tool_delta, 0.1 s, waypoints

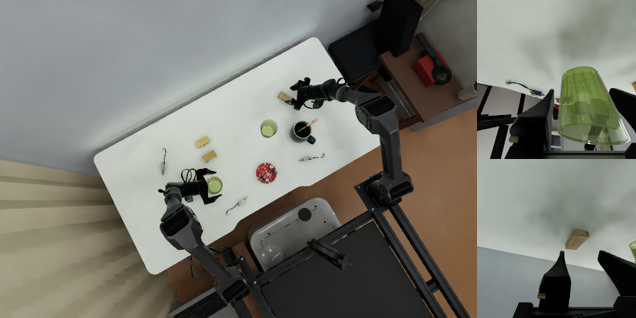R 229 1205 457, -54 82 20, -35 0 -94, 62. L -98 1223 70, 65 74 18, -26 -1 97, 92. Camera 1258, 0 99 15, 100 0 0

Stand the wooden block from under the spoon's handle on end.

R501499500499500499499 L482496448500500501501
